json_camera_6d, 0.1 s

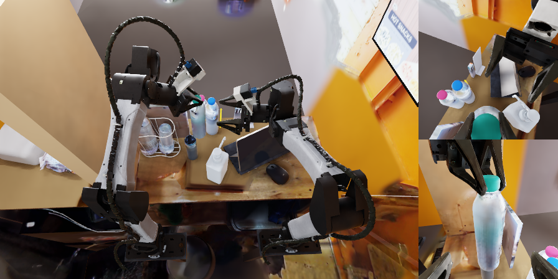R 39 -84 727, -99 -4 15, 11 -86 51, 83. L -36 -118 685, 73 -1 68, 44 77 -47, 26. Camera 894, -2 -49 -87
{"right": {"position": [0.039, -0.084, 0.727], "rotation": [-0.112, -0.516, -0.849, 0.113, -0.855, 0.505], "gripper": 0.083}, "left": {"position": [-0.036, -0.118, 0.685], "rotation": [0.518, -0.640, -0.567, 0.440, 0.768, -0.465], "gripper": 0.026}}

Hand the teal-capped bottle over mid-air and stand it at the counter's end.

{"right": {"position": [0.039, -0.085, 0.725], "rotation": [-0.112, -0.512, -0.852, 0.106, -0.858, 0.502], "gripper": 0.082}, "left": {"position": [-0.032, -0.119, 0.680], "rotation": [0.506, -0.633, -0.585, 0.425, 0.774, -0.469], "gripper": 0.000}}
